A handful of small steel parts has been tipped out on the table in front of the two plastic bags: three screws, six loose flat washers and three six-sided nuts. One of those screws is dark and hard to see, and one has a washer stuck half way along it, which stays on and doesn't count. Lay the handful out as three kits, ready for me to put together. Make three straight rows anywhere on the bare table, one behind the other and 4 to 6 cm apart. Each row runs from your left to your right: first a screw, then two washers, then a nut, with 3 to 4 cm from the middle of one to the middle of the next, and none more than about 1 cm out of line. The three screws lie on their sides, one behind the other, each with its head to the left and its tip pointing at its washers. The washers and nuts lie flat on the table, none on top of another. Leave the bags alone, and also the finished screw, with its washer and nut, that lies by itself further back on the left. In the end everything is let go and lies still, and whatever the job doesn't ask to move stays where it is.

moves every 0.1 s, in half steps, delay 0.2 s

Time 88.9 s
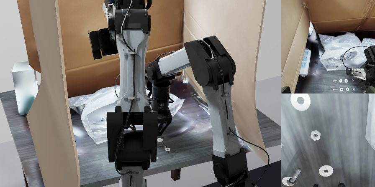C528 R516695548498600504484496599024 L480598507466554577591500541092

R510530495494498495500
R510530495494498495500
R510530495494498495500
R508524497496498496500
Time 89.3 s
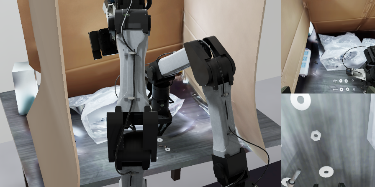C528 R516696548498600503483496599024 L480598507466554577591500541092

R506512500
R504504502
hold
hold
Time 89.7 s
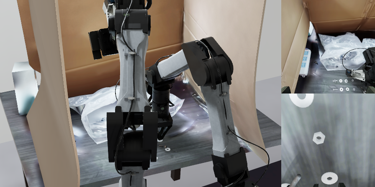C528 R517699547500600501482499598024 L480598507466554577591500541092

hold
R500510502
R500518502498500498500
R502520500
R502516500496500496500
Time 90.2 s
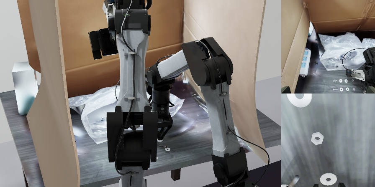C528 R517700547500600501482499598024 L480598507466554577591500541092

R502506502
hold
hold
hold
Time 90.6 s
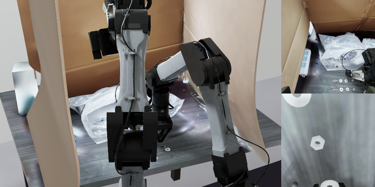C528 R518702547500600500482500598024 L480598507466554577591500541092

hold
R500504502
hold
hold
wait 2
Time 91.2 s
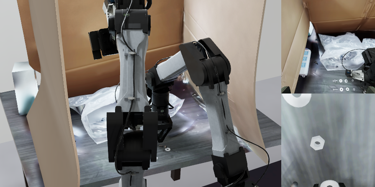C528 R517702547501600499482501598024 L480598507466554577591500541092

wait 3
R500502500500500500489
R500502500500500500489
R502502500500500500493
R502502500500500500494
R502502500500500500494
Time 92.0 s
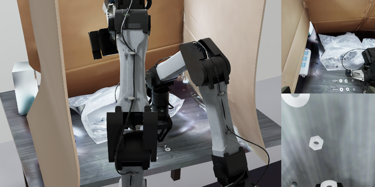C528 R518702547501600499482501598019 L480598507466554577591500541092

R502502500500500500504
R502502498
R498486502504502502500
R496470506508502505500
R496456506511502507500
R496442506513500507500
R476440478511504507500
R456444449507508507500
R436456409502514504500
R422464380498520502500
R423466366498526502500
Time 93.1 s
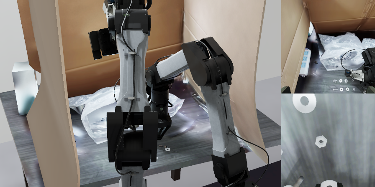C528 R515699544500600502483498599019 L480598507466554577591500541092

R429464365500530502500
R443470394502530502500
R454476424502530504500
R468490452502524504500
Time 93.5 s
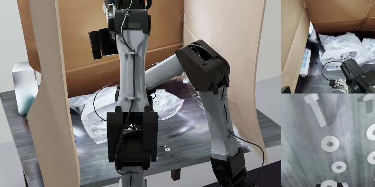C528 R503698523503600498488502599019 L480598507466554577591500541092

R477502464502518506500
R484508473502512504500
R488508479502508504500
R489504485
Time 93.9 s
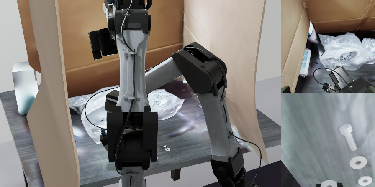C528 R499700516503600498498502600019 L480598507466554577591500541092

R491500487
R491496487
R491492487
R491492487
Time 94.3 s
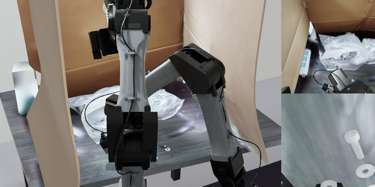C528 R499702515503600499500501600019 L480598507466554577591500541092

R491492487
R491492487
R491492487
R493492489
R495492490
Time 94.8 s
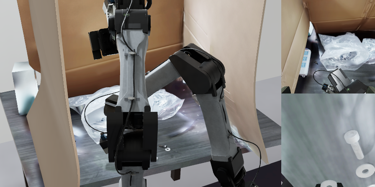C528 R498702515503600500501500600019 L480598507466554577591500541092

R497492492
R496492494
R496492498
R496492500
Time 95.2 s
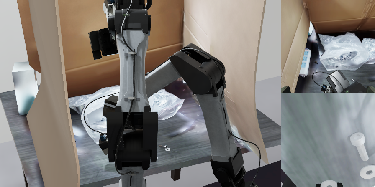C528 R498702514503600500501500600019 L480598507466554577591500541092

R498492502
R498492502
R498494504
R500496504
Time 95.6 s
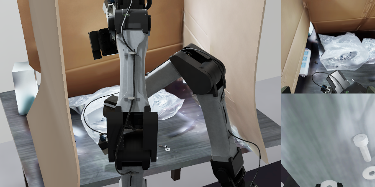C528 R498702513502600499501501600019 L480598507466554577591500541092

hold
hold
R498498504
hold
hold
R498498504
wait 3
R498498502500498502514
R496496502500498502508
R496492502
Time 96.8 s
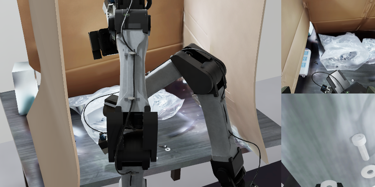C528 R498701513502600499501501600022 L480598507466554577591500541092

R494488502502498504500
R490466505507498509500
R490448505509500513500
R525454534507506509500
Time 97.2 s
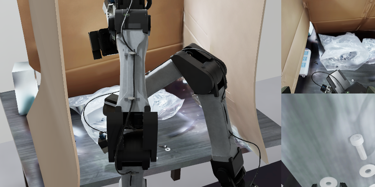C528 R497701513501600500500500600027 L480598507466554577591500541092

R559474561502512502500
R606496590498518494500
R632506598495520492500
R619510577496516494500
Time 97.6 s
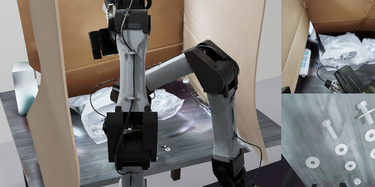C528 R501692521495600505506496600027 L480598507466554577591500541092

R594516549496510494500
R562528519494500495500
R543538507494496495500
R530542498494496495500
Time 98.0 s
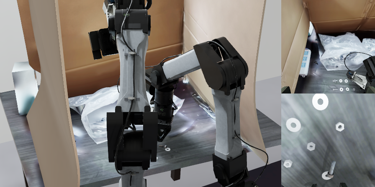C528 R519692536497600505519496598027 L480598507466554577591500541092

R520544494494496495500
R515540489494498495500
R515536487492498495500
R515530487492500495500
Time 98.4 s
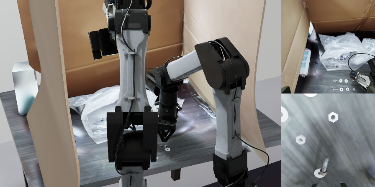C528 R521694537497600506518495598027 L480598507466554577591500541092

R515528489492500495500
R513528489492500495500
R513528489492500495500
R511524489494500496500
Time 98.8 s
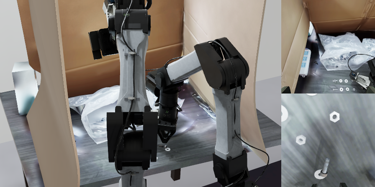C528 R522695537497600505517495598027 L480598507466554577591500541092

R508512495
R502504498
hold
hold
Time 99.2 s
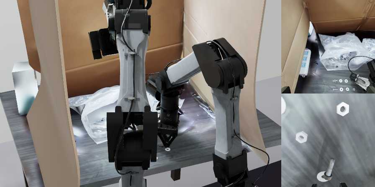C528 R523698536499600502517498599027 L480598507466554577591500541092

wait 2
R496486500495516484489
R492472503492532471489
R487472515493544462495
R480480528499548462500
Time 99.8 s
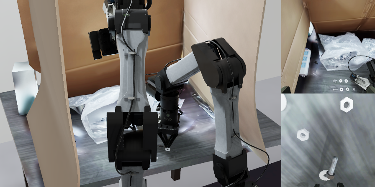C528 R524698534504600497520502598019 L480598507466554577591500541092

R488498523504536474500
R491508519511524485500
R495504510511512491500
R495502508509506493500
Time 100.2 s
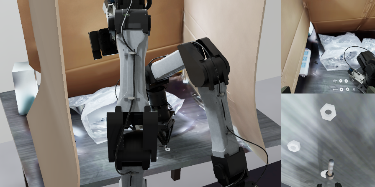C528 R523697535518598488538504592017 L480598507466554577591500541092

R495502508508502495500
R496500506506502496500
R496498504506502496500
R498498504506500496500
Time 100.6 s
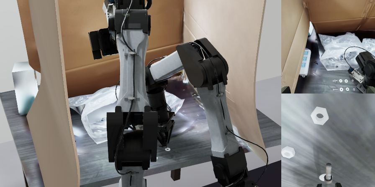C528 R522698536520597489541502591017 L480598507466554577591500541092

R498496504506500496500
R498496504504500496500
R498496504
R498496504
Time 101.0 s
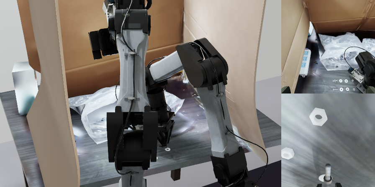C528 R522698536520597489542501591017 L480598507466554577591500541092

R496496506
R495496506
R496496504
R496498502
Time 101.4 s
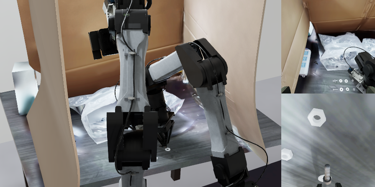C528 R522698536521597491542500591017 L480598507466554577591500541092

hold
hold
hold
hold
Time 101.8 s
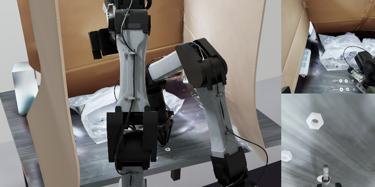C528 R522698537521597491542499591017 L480598507466554577591500541092

hold
R502508496498502498500
R503516492494502496500
R503520492494502496500
R502518494494502496500
R500508496
R500504498
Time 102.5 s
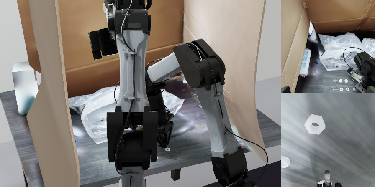C528 R522700536523597489542500591017 L480598507466554577591500541092

hold
hold
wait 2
R500500498500500500489
R500498498500500500489
